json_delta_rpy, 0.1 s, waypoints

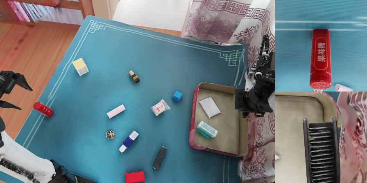R 416 -271 105, 22 -22 -95, 10 -96 24, 25. L 204 456 131, 2 -37 -93, 100 2 1, 67. Camera 94 18 699, 40 13 -91, 30 -95 0

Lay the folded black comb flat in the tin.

{"right": {"position": {"x": 3.4, "y": 0.4, "z": -1.9}, "rotation": {"roll": 0.4, "pitch": 4.6, "yaw": -2.8}, "grip": 0.20}, "left": {"position": {"x": -0.8, "y": -1.8, "z": 0.9}, "rotation": {"roll": -0.4, "pitch": 0.1, "yaw": -0.2}, "grip": 0.72}}
